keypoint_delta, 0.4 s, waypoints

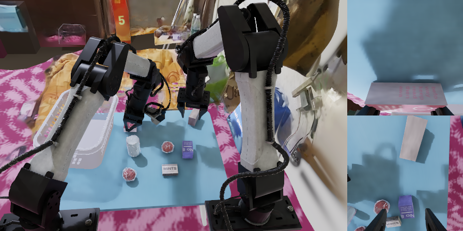R 84 563 623, 0 100 1, 99 0 -15, 51. L -141 652 668, -35 94 -2, 4 0 -100, 63. Camera 666, 3 67 74, 100 -4 0

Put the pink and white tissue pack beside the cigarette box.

R518515582501500514500499477 L503470494498497496497503486
